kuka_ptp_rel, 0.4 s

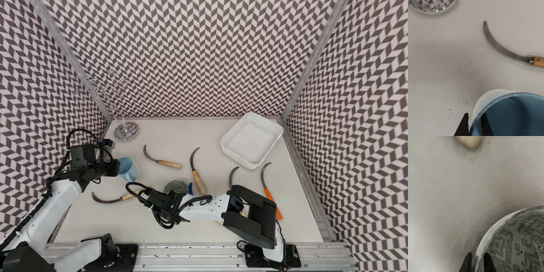R joints 72 114 71 -19 18 5, 192 110 43, 42 32 -85, 84 -50 23, 10. L joints 10 67 46 -29 9 10, 321 337 155, 64 -4 -77, -5 -100 0, 11. Camera -42 -58 798, 63 1 -78, 0 -100 -1

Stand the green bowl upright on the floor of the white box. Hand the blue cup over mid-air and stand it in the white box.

R: PTP_REL {A1 -5.60, A2 -12.53, A3 0.83, A4 -10.31, A5 -6.20, A6 -9.89}
R: GRIP(0.0)
L: PTP_REL {A1 -10.25, A2 2.66, A3 6.28, A4 -5.54, A5 6.76, A6 10.15}
L: GRIP(0.0)
